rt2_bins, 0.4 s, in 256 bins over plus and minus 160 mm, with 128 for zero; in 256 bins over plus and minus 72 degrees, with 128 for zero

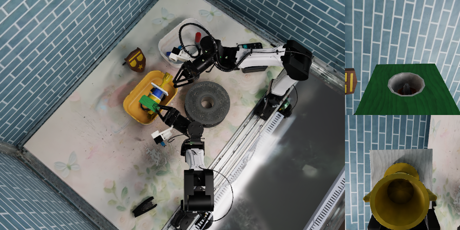R 340 -25 252, 25 96 -15, 8 -17 -98, 93. L 341 96 230, 99 9 7, -8 18 98, 72. Camera 72 344 1417, 17 -21 -96, -79 -62 0

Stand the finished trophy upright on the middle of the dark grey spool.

0 133 148 123 128 129 128 0 128 128 128 128 128 128 171
